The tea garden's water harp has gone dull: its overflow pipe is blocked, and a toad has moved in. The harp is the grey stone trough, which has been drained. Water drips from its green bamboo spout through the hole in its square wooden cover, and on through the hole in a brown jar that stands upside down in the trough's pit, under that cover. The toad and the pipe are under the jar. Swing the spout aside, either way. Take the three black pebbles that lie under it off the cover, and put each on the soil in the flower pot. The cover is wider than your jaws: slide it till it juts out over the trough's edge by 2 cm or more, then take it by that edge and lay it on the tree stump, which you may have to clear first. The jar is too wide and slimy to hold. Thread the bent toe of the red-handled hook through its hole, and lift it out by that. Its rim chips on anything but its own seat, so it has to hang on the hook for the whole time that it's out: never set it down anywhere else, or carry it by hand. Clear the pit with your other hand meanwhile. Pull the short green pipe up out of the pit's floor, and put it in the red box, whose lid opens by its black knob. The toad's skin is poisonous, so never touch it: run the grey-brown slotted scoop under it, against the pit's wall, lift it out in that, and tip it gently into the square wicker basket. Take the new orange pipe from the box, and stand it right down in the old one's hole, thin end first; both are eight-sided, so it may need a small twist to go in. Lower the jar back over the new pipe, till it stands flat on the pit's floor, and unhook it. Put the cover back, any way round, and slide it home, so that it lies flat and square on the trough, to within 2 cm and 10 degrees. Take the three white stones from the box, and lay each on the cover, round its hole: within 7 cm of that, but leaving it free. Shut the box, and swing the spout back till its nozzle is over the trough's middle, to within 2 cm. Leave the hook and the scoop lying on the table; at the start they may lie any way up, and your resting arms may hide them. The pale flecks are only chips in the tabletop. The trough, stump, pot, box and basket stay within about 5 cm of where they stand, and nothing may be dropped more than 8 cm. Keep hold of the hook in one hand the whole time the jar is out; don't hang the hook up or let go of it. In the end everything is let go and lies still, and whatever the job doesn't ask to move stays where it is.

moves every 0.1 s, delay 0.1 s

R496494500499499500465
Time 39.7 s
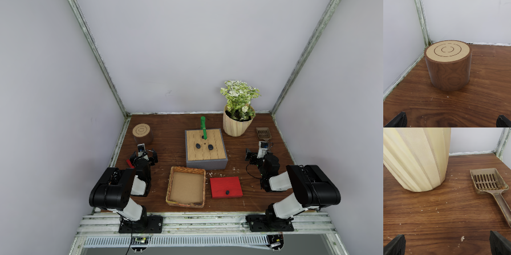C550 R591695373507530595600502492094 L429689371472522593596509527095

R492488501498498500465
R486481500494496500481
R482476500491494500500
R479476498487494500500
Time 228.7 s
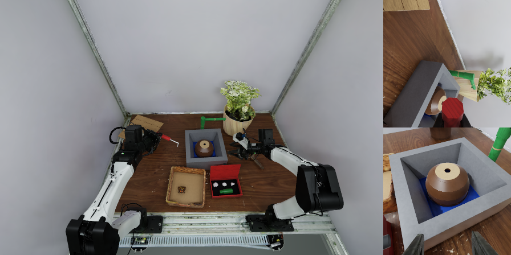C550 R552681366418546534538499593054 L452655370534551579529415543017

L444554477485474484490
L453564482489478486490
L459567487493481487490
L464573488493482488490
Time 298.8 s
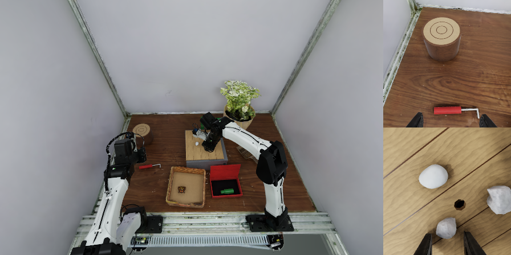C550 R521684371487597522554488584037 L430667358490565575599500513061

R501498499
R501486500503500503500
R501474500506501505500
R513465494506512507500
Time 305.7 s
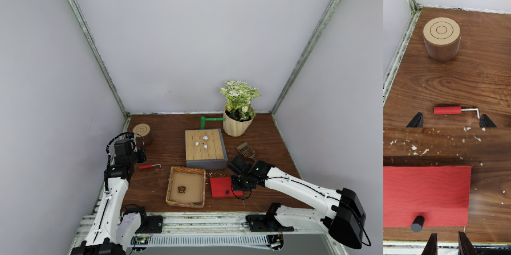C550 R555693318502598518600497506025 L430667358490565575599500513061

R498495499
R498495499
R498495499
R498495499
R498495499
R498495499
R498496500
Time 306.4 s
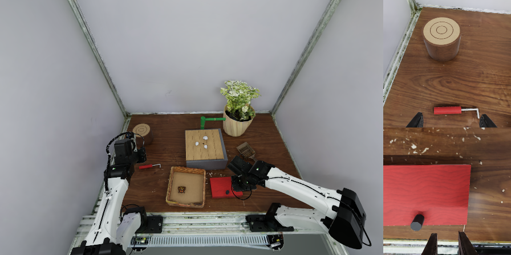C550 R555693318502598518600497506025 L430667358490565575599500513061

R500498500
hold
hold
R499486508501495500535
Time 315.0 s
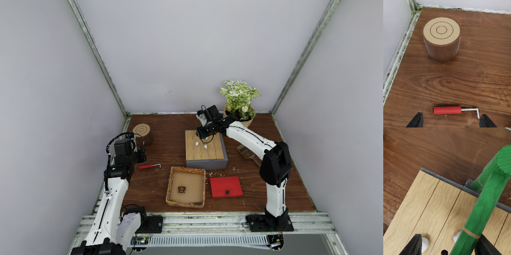C550 R512673388468581549587505549059 L430667358490565575599500513061

R499497500
R499497500
R499498500
R499497500
R499497500
R499497500
R499498500
R499497500
R501486496499500499531
R504475493497500497531
R513458495500501499517
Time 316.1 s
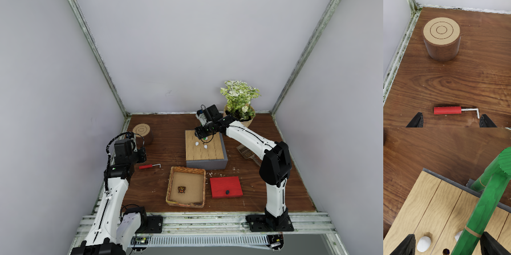C550 R510669388467581549586506550089 L430667358490565575599500513061

R525451497502504499500
R544468493505506500500
R558475489509508502500
R577484481510511501500
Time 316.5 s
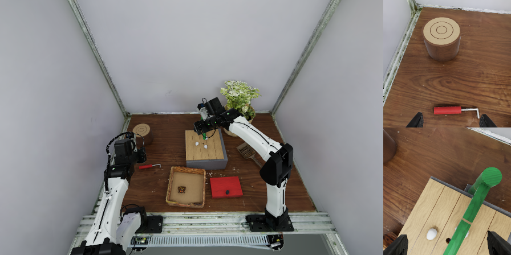C550 R517661385467580550588506548089 L430667358490565575599500513061

R583484479512512501500
R585487478513513501500
R586493476512514500500
R587497475511516498500
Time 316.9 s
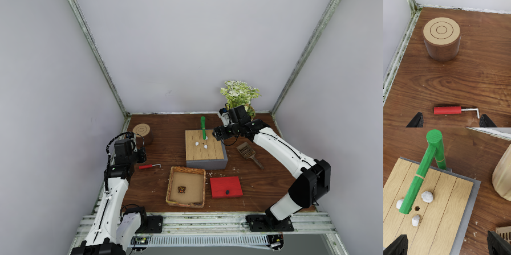C550 R543660376474576559593505535089 L430667358490565575599500513061

R586498474511517497500
R585500473510519497500
R585501472510520496500
R585501472510522496500
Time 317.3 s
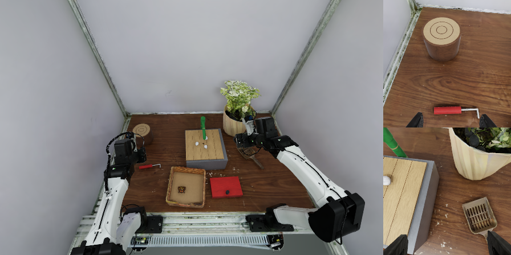C550 R570661367487571569599503516089 L430667358490565575599500513061

R585502472510524495500
R577504474508523495500
R569506475507522495500
R545515483504514496500
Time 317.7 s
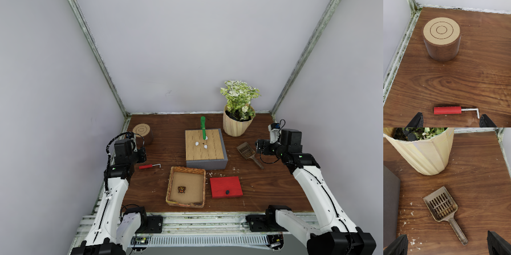C550 R595662359508566575599500489089 L430667358490565575599500513061

R525523489503508497500
R510518496502502497500
R506509498502501497500
R506498500504501497500
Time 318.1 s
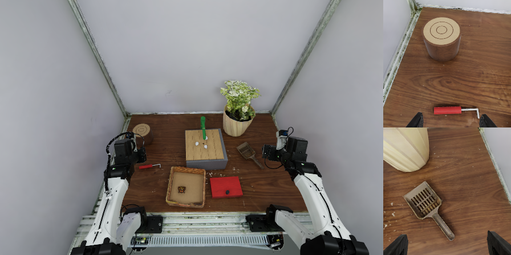C550 R600668357513566574599499484089 L430667358490565575599500513061

R506497500503501497500
R506499498502501498500
R506499498502501498500
R506499498502502498500
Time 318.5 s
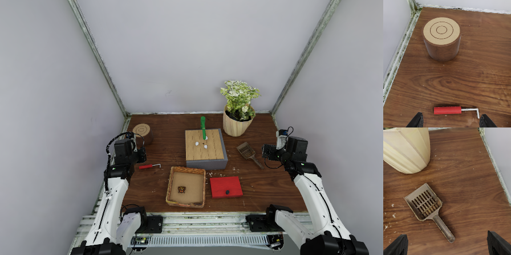C550 R600668357512565575599500484089 L430667358490565575599500513061

R506499498502502497500
R506500497502502497500
R507500497502502497500
R507500497502503497500
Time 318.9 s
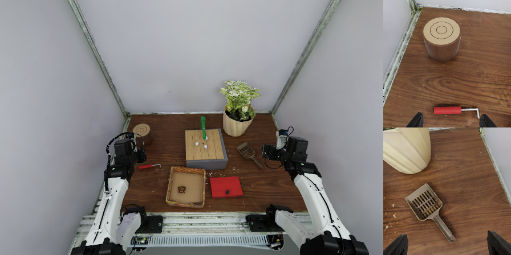C550 R600667357512565575599500484089 L430667358490565575599500513061

R507500497501502497500
R507500497501502497500
R507500497501503497500
R506500497501502497500
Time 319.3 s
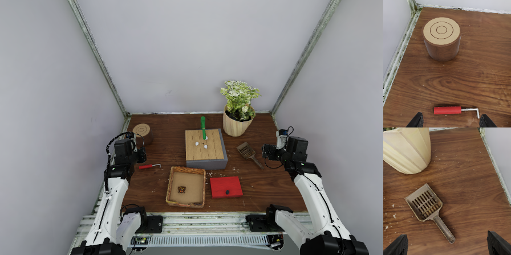C550 R600667357512565575599500485089 L430667358490565575599500513061

R507500497501502497500
R507500497501503498500
R507500497501502497500
R507500497501502497500
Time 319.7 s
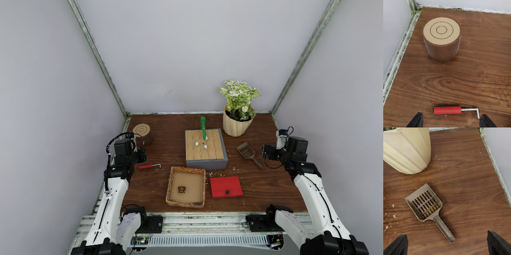C550 R600667357512565575599500485089 L430667358490565575599500513061

R507500497501503497500
R507500497501502497500
R507500497501503497500
R508500497501503498500
done
